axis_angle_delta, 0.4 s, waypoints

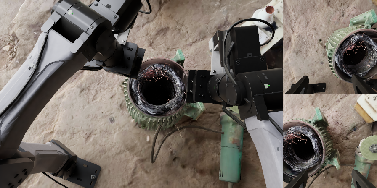R 286 -57 229, 28 23 -93, 33 -94 -14, 76. L 268 145 232, 21 -11 -97, 7 -99 13, 75. Camera 44 10 815, 28 11 -95, 35 -94 0

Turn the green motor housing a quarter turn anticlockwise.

right position: 0.8 4.6 -3.2; rotation: 0.77 0.47 -0.43 2.3; gripper: 7.5
left position: -0.2 -3.2 -3.3; rotation: -0.45 0.63 0.63 5.6; gripper: 7.5
